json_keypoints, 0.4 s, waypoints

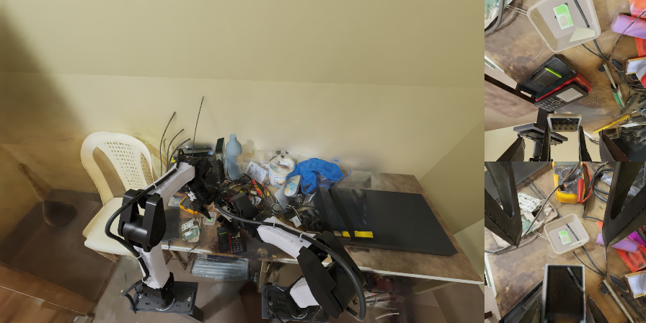R 258 37 105, 35 60 -72, 86 -50 -1, 35. L 287 88 130, -22 -36 -91, 87 -50 -1, 58. Camera -109 -62 845, 69 5 -72, 5 -100 -2
{"right": {"points": [216.3, -35.6, 190.8, 234.1, 50.6, 104.7, 281.5, 23.1, 104.4]}, "left": {"points": [313.1, 130.7, 239.4, 320.5, 68.2, 130.0, 253.1, 107.3, 130.9]}}

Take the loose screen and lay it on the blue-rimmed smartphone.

{"right": {"points": [216.5, -34.8, 191.7, 237.9, 49.5, 105.6, 279.6, 25.1, 105.6]}, "left": {"points": [306.6, 116.0, 219.9, 311.1, 51.9, 111.3, 244.0, 91.5, 113.1]}}
